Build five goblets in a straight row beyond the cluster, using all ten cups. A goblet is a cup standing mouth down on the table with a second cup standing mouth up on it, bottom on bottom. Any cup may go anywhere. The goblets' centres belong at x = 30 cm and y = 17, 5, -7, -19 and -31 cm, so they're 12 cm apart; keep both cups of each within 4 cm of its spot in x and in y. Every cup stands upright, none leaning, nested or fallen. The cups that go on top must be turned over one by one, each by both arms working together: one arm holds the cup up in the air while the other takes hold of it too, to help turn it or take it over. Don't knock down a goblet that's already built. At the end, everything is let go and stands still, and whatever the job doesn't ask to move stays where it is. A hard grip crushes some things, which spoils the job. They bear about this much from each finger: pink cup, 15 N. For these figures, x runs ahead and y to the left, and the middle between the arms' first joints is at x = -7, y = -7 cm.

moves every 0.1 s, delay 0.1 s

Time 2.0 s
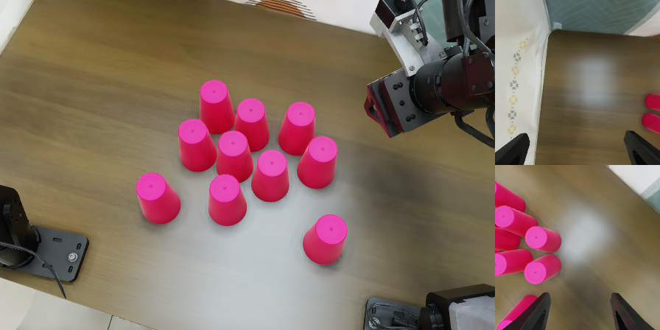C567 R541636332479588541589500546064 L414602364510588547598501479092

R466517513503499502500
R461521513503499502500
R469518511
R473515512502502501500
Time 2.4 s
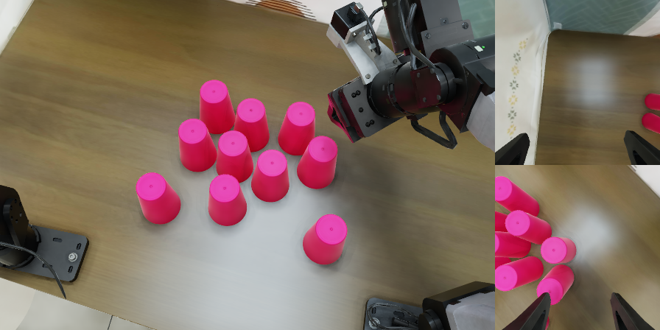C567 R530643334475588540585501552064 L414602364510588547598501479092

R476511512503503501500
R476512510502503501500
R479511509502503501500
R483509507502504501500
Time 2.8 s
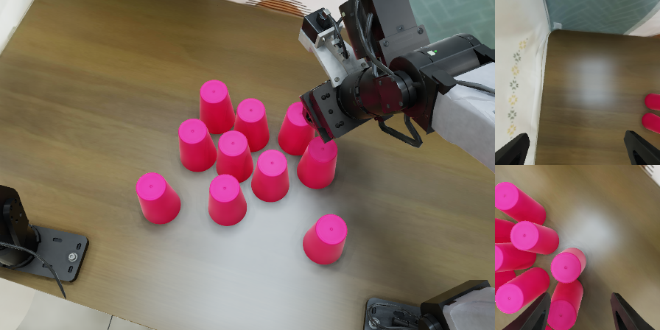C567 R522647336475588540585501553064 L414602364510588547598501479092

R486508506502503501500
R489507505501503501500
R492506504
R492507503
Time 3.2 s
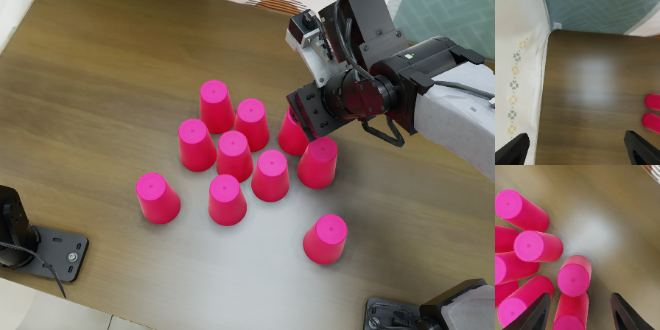C567 R519648338475587541586501552064 L414602364510588547598501479092

R491506503
R489506503
R489506503
R492504503
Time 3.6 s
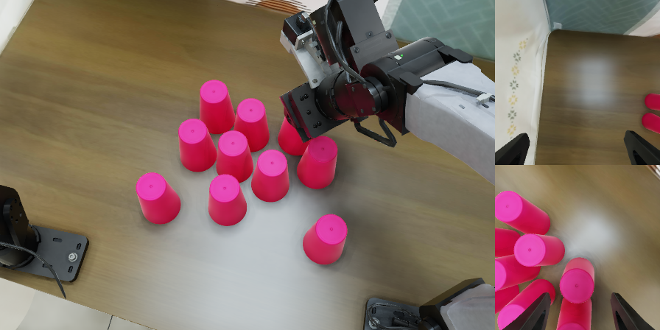C567 R517650338475588541586501551064 L414602364510588547598501479092

R494502503
R496501503
R496501502
R496501502
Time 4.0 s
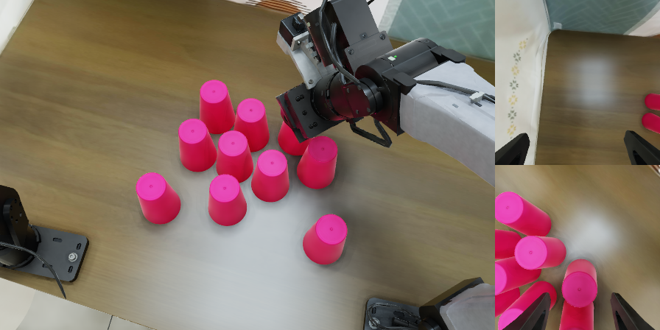C567 R516651338475588541586501551064 L414602364510588547598501479092

R496501502
R497501501
hold
hold
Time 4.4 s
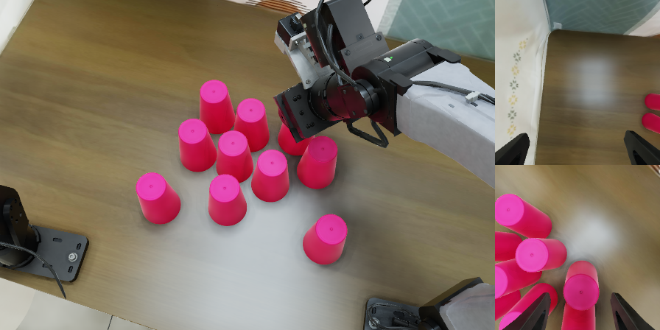C567 R515651339475587541586501550064 L414602364510588547598501479092

hold
hold
hold
R499510501 L504503496500503500500
R499520503 L508505492500507500500
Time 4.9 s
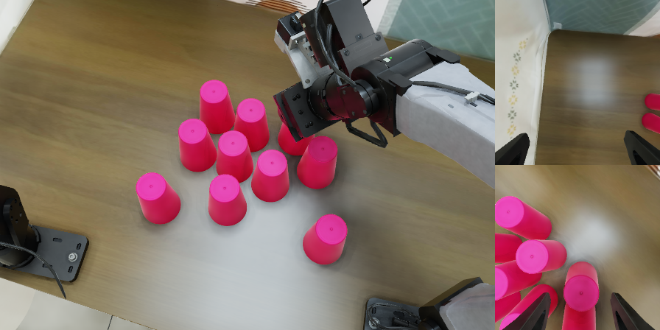C567 R515651339475587542587501550064 L414602364510588547598500479092

R499530502 L516511482500513500500
R499533502 L526512474502520499500
R498525503 L527508474503520499500
R497513505503500501500 L528507474504520499500
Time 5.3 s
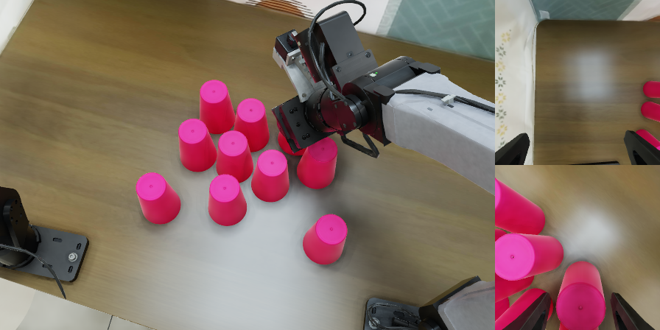C567 R515661338476589540587501550064 L418608358514589543595500469092

R497504506503500502500 L529509475504519499500
R498501505503500501500 L532514472503520498500
R499502502 L525509479503515498500
R501503500 L524508479503514498472
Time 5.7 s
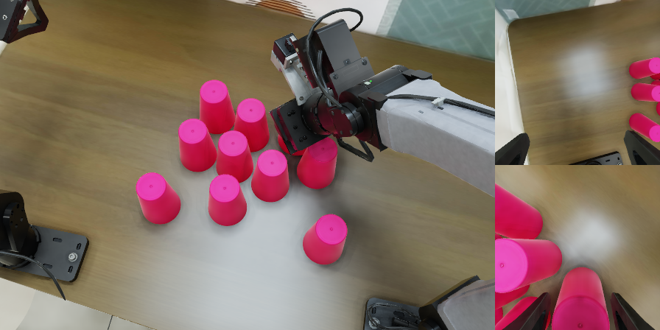C567 R514662340475587542587500550064 L425612350521589540589500454092

R501503499 L526510478503515498472
R501502499 L530515472503517498485
R501503498 L522510478503513498500
R501502498 L521509479503511498500
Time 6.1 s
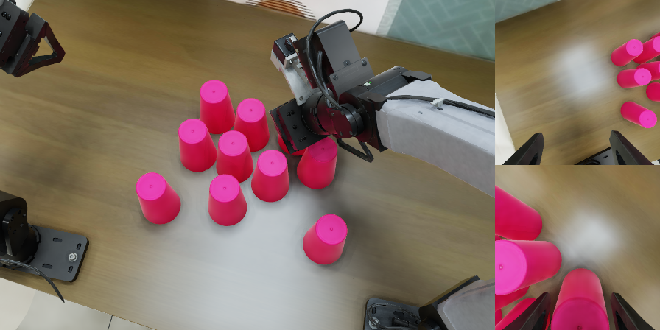C567 R514663340475587543587500550064 L433617342528589536579500439065

R501502499 L522511480503511498500
L527516474502513499500
L519511481502508499500
L518510484503507498500
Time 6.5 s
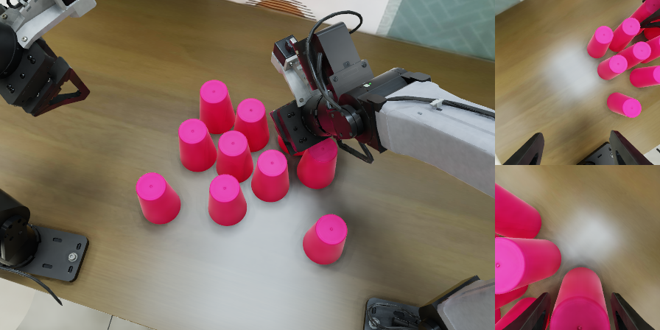C567 R514663340476587543587500549064 L442623331536589529565498424064

L519512483503507498500
L523517477502510498500
L518512484502507498500
R500500500500499500484 L517515488503505498500
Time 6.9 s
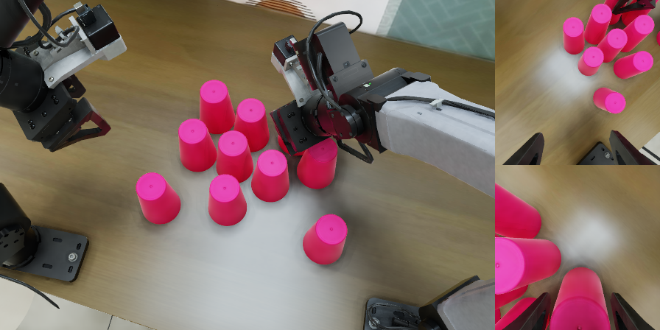C567 R514663340476587543587500549064 L449628322540589523553498415064

R500500500500499500484 L518519488503505498500
R500500500500499500491 L521526483503508498500
L518519488503505497500
L518519492504505496500
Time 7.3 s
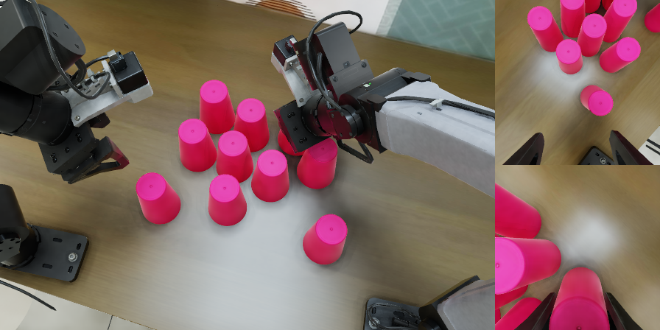C567 R514663340476587543587500549050 L454637315540590517543498410064

L519521492504506495500
L520528489503509495500
L516519493503506495500
R500495501 L516513496503505494500
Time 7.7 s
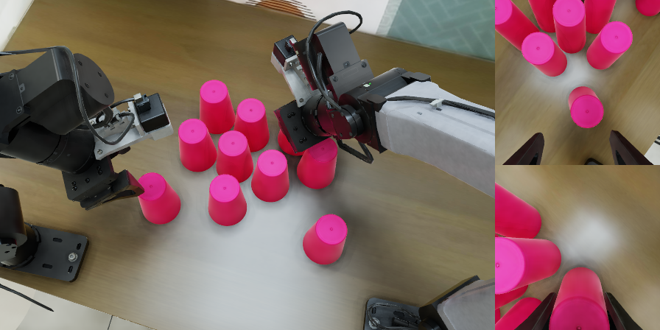C567 R514663340476587543587500550050 L458647310541590513533498406064

R500490502 L516511497503504494500
R500475506 L512509498503503495500
R500461510 L508504500502501496500
R500460510500499501500 L507498503502499497500
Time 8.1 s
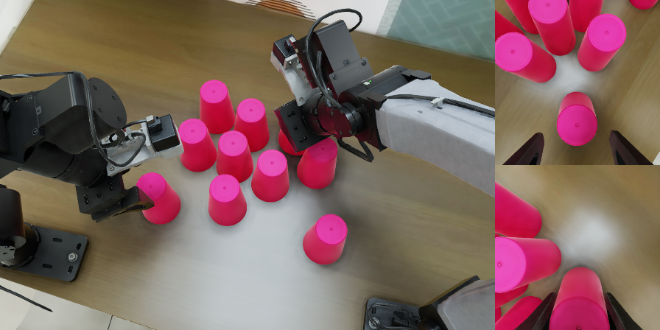C567 R514661341476587542586500550050 L460652309544589511528498404064

R498461514500495501500 L505497503502499497500
R498464515499491500500 L503498502
R494461521499487500500 L502498502
R489477527498484500500 L501499502
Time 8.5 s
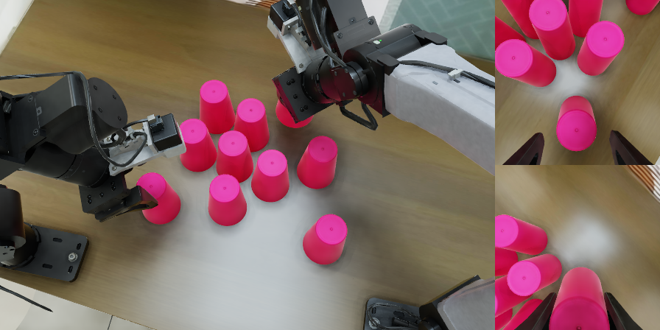C567 R513649348473585545584498554050 L462652309546588512528498404064

R487496528497483500500
R486509529496481500500
R489507517497486500500
R489506515499489502500
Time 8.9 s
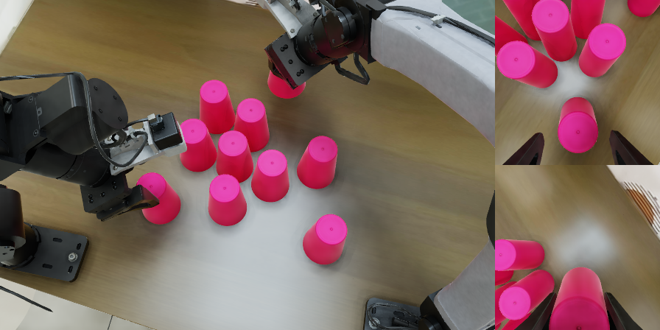C567 R509649359469586539576498565050 L462652309546588513529499404064

R489506513500492503500
R488509517500493503500
R489508519501495503500
R490503519503496504500
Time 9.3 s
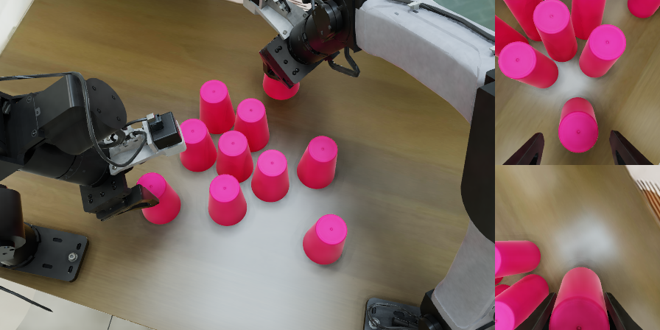C567 R508655361467588534571499571050 L462651309546588514529499404064

R491496518504497505500
R492494517504498505500
R492494516504499505500
R493495515503499504500
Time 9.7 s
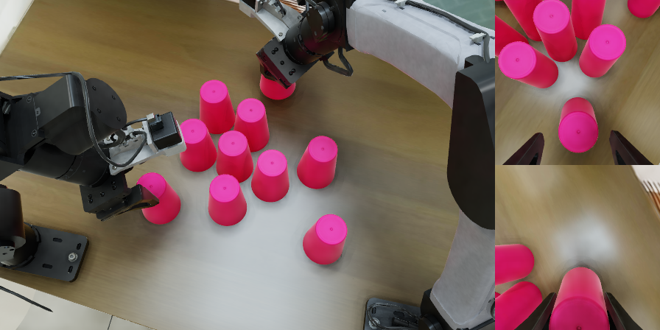C567 R506659364466588534569499573050 L462651309546588514529499404064

R493496514503499504500
R493497514502499504500
R493496513502499504500
R494493511502500504500
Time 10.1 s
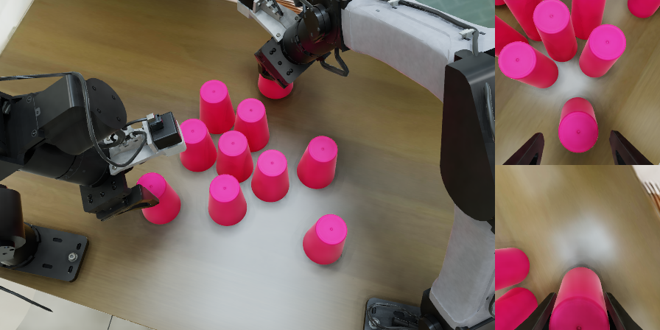C567 R506662366466588534568498573050 L462651309546588514529499404064

R495490510503500504500
R495489509503500504500
R495489508502500504500
R496490508502500504500
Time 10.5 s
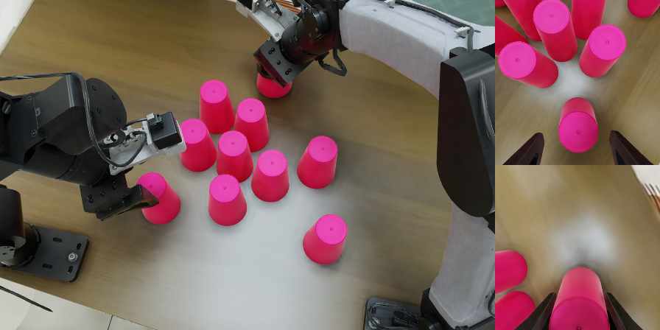C567 R505662366466588534568498573050 L462651309546588514529499404064

R496490507502500504500
R498494504
R499497502
R499498501
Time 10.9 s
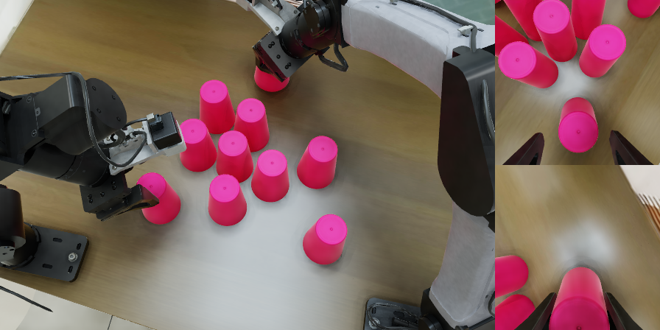C567 R504660368463586536568499573050 L462651309546588514529499404064

hold
hold
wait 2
R500502500499500499500 L502508500
R501504499 L504516500
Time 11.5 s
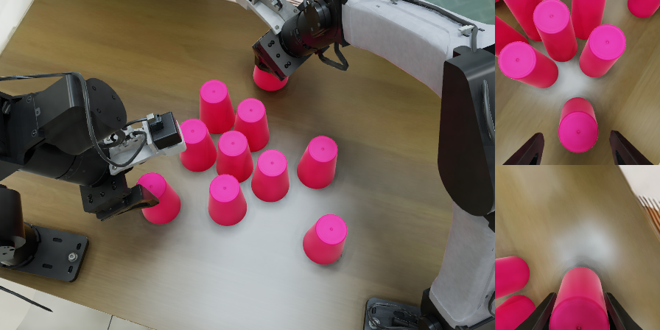C567 R504660368463586536568499573050 L462651309546588514529499404064

R501510499497500499500 L505526500
R502516497496500498500 L506530501
R502516497496500498500 L507522502
R501512496497500498500 L508511503
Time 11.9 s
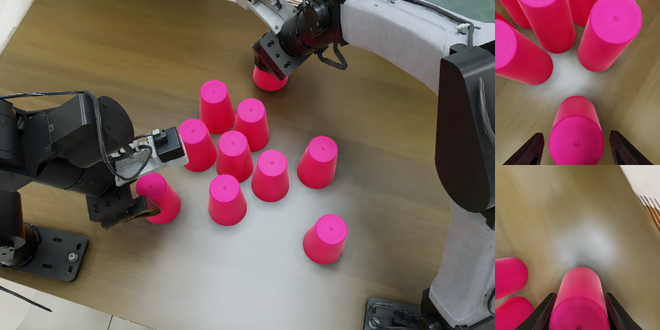C567 R504661369463586535568500573050 L461660309544589512528499404064

R501506497 L509501503501499497500
R501505497 L507499503
R501505497498500499519 L504501502
R501505497498500499519 L502502502
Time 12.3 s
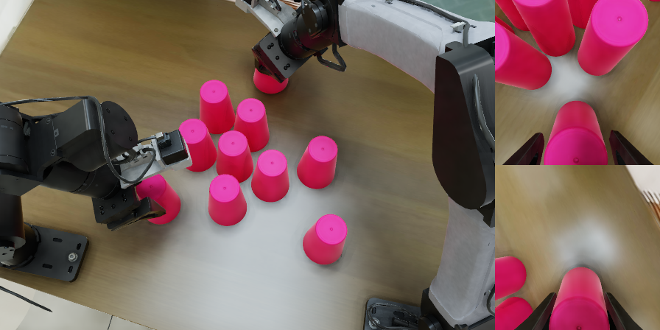C567 R504662369463587534568500573054 L463661309547587513528499404064

R501505497498500499511 L501502501
R501504497
R501503497
R501502498
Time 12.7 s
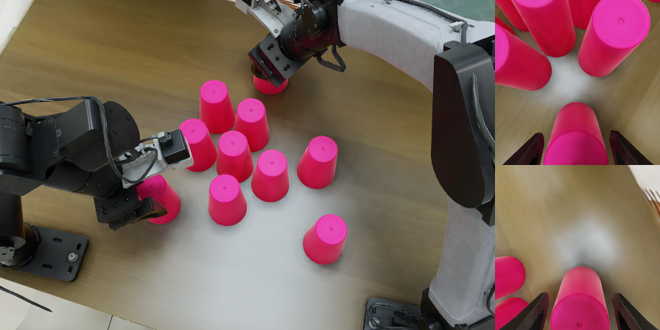C567 R504663368463587534568500573068 L463662309547587513529499404064

R502496496
R503489494498501501500
R507475490497503506500 L500500500500500500484
R509461487496506511500 L500500500500500500484
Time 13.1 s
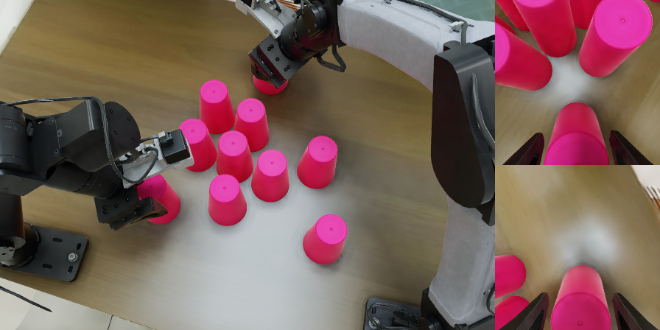C567 R505663368464587532568501573068 L463662309546588514529499404060

R510455487497507513500 L500500500500500500492
R509448483497509518500
R507451478494510521500
R507463473491511524524 L499491500499500499500
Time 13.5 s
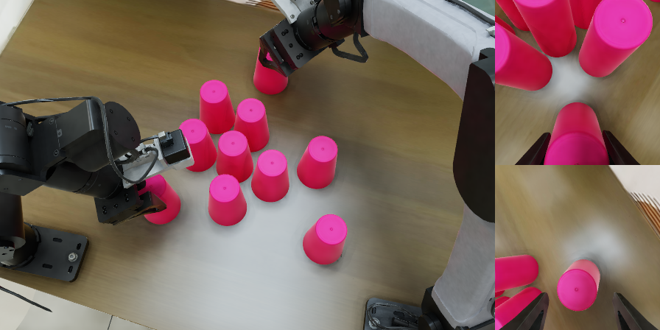C567 R508653367456583534572511568068 L463662309546588514529499404050

R507471472489511525524 L498482500498499498500
R504476473490511525513 L498468501495496493500
R501473479493510525500 L500453501492493489500
R498472486497508522500 L501452501491492488500
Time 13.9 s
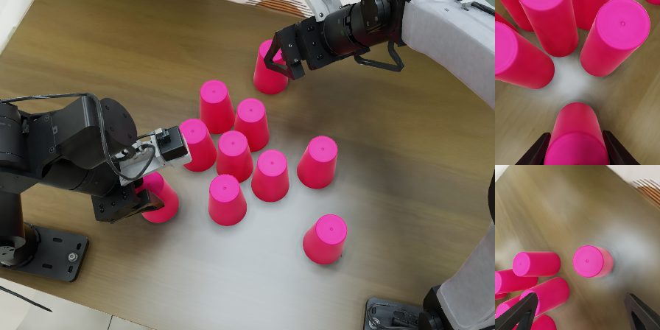C567 R511648360443577530576534556091 L463659310548587514532498405050

R499469487497509523500 L505456501488491486500
R500468486497510524500 L508463502485491485500
R502467483496512526500 L513468505483489482500
R502464484496512528500 L519468506483489479500
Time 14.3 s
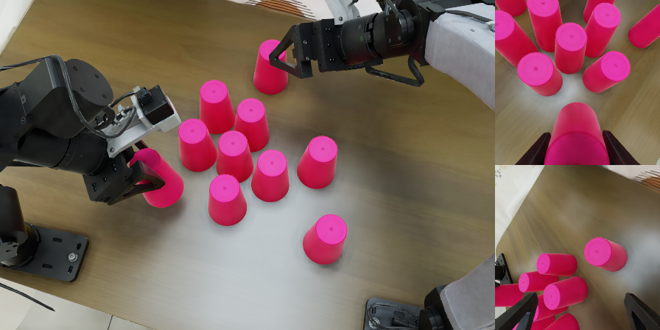C567 R512644356434568532574550546091 L464649313556582514540488409050

R502463485497512528500 L525468507484489476500
R502463485497512529500 L529466510485489473500
R502464485497512529500 L530468512485488473500
R502463485497512529500 L529471512485488474500
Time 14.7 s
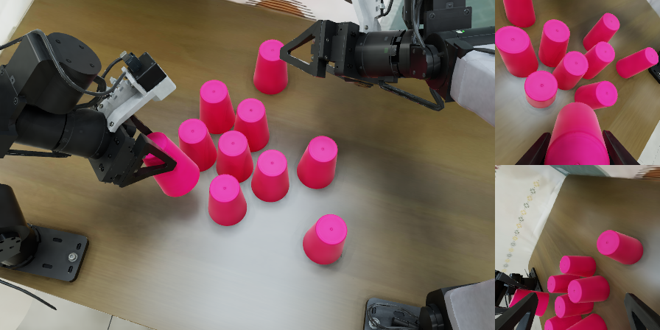C567 R515638351424552538563572529091 L469643317569572512551464421050

R503462486497511528500 L528473512485488474500
R504461485497511528500 L528473513485488474500
R505461485498512528500 L527471515485488474500
R505462484498512528500 L527470516485487473500
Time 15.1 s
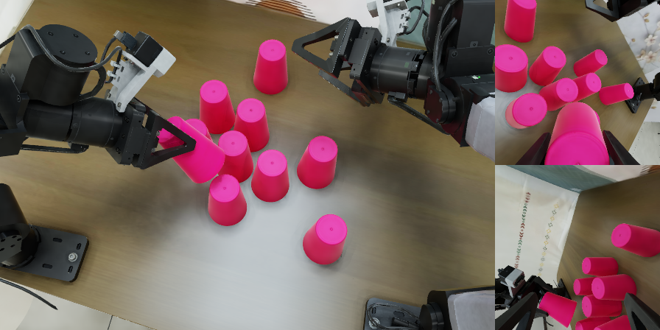C567 R517632346419536546547587515091 L476639320580559513552444436050

R505462485498512528500 L527468517486487473500
R506462487498512528500 L526467518487487473500
R506465489498512527500 L526466518487487473500
R507468491498513527500 L526465519488486473500
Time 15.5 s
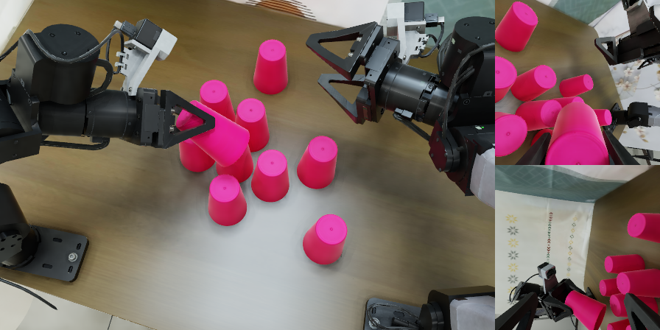C567 R518627342418520554525597502091 L483636325587545518548425455050

R507472495500512522500 L525464520488485473500
R506474497502511518500 L524463520489484473500
R505476498504509512500 L522463520490484473500
R503479497506506507500 L519465520491485474500
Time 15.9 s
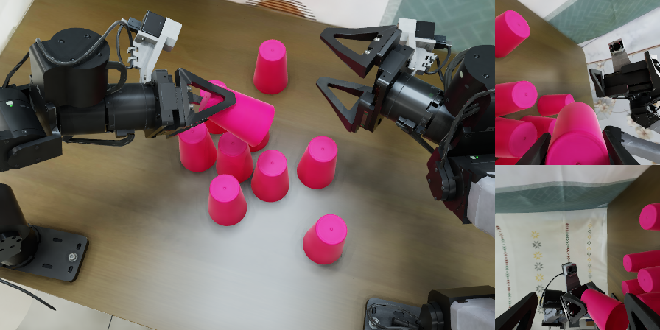C567 R519624341421508561505600494091 L490632329592532525538411474050

R502483496506504504500 L514468517493487478500
R501487495506503503500 L511469515494488480500
R501489495506503502500 L509470513495489481500
R501489495506502502500 L508474512496490483500
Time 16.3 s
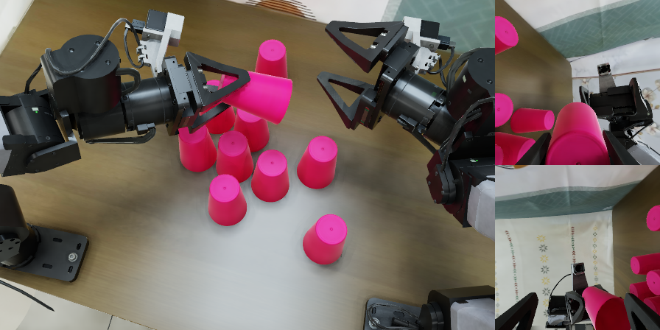C567 R520622341422505563502600493091 L494628333592521533527405486050

R500490496505502501500 L507477511496491484500
R500494498504501501500 L506478510495491484500
R500498499 L506479510494490482500
L504481509495490484500
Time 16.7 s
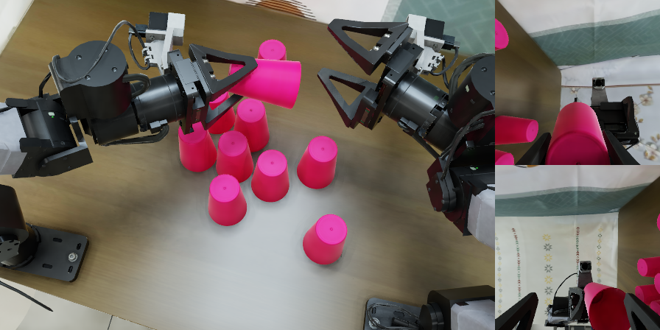C567 R520619340423501564500600499091 L497625335590513541516401496050

L502482507497492486500
L500482507499493489500
R500502500 L499483505500495491500
R500502500 L500487504501497494500
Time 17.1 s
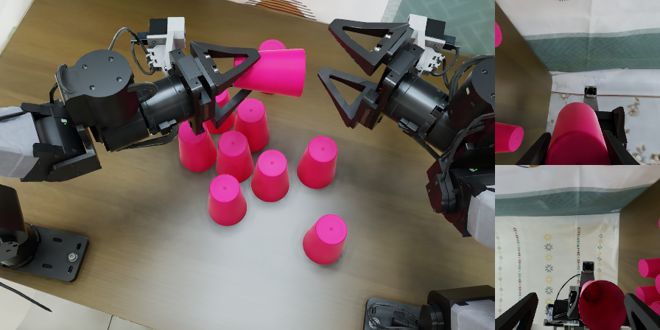C567 R520618340424500564500600500091 L499623337588507547507400502050

R500502500 L500489503502499495500
R500502500 L500490502502499496500
R500502500 L500490502502499496500
R500502500 L500492502502499497500
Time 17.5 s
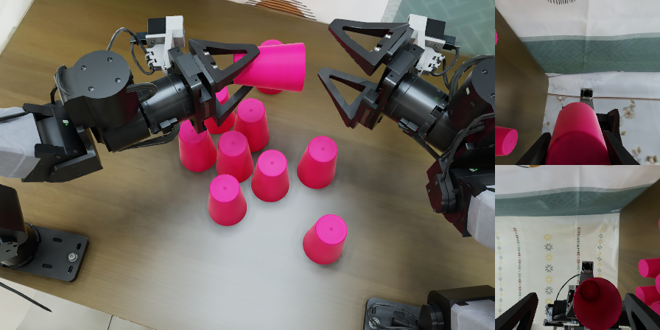C567 R520618340424500564500600500091 L499622337587505548504400503050

R500502500 L500494501
R500502500 L500497500
R500502500
hold
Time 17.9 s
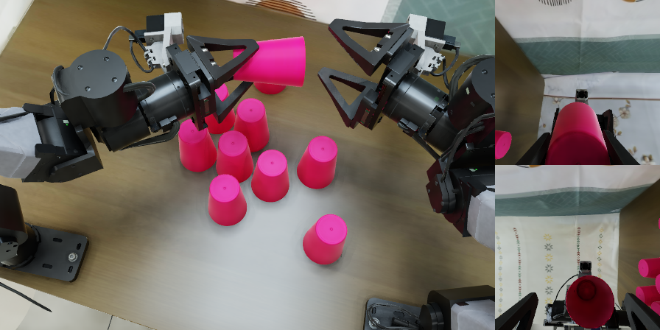C567 R520618340424500564500600500091 L498620337587502549501400501050

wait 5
R495506499
R489510498
R477509496
R470502496
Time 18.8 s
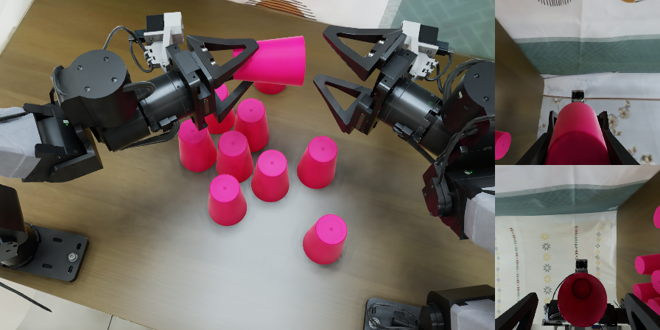C567 R519621339423501564500600498091 L498620337587502549501400501050

R475494501504503500500
R483492507504504500500
R494492511504505501500
R498489510504504501500
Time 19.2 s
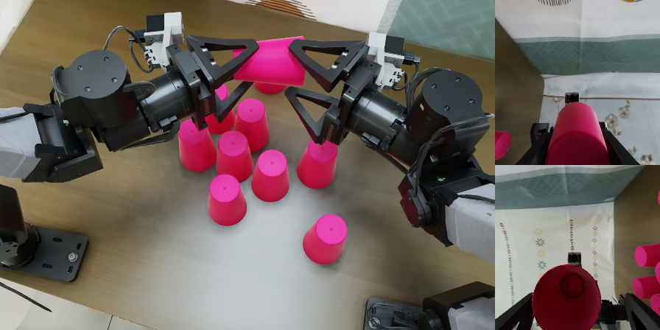C567 R509625337422505562502600495091 L498620337587502549501400501050

R499485508506503502500
R499484506505502502500
R498484505505502502500
R498484505505501501500
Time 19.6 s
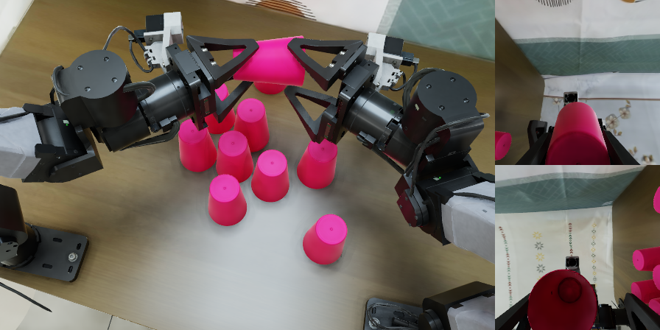C567 R509625338423505564502600494091 L498620338587502549502400501050

R498485504505501501468
R499487504504501501468
R500493501503500501483
hold
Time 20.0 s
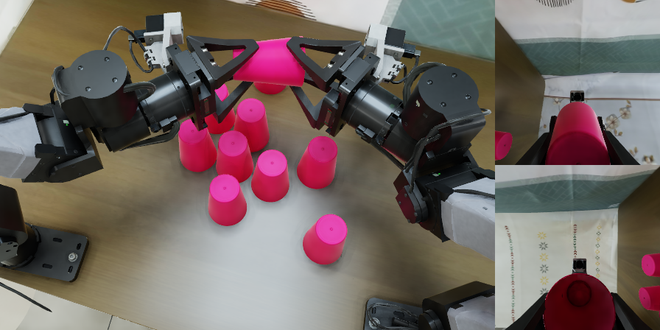C567 R509622339424502565500600498061 L498621338587502549502400501050

hold
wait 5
R501499500 L501499500500501500540
R502499501 L501499500499501500540
R511502505500500496500 L496500500500501500524
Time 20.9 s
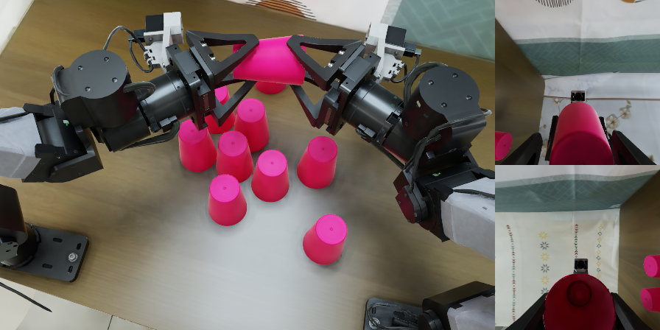C567 R509621339424500565500600500061 L498621338587502550502400501078

R520505508500499492500 L492500500
R521507512502496484500 L479503499503504505500
R515509512503493478500 L467506498506507510500
R502514509502490473500 L467513499510510516500
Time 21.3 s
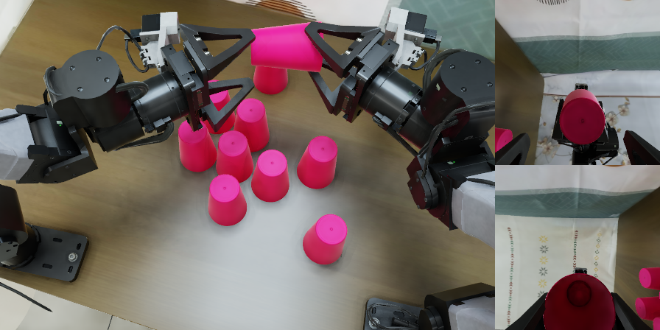C567 R515619344426502567506600505061 L495619337588501548502400499091

R494521507501490471500 L476522495511513521500
R491529507499490469500 L488534491511516526473
R492533508498491469500 L493539489511518528473
R491533507498491468500 L494535489512518526485
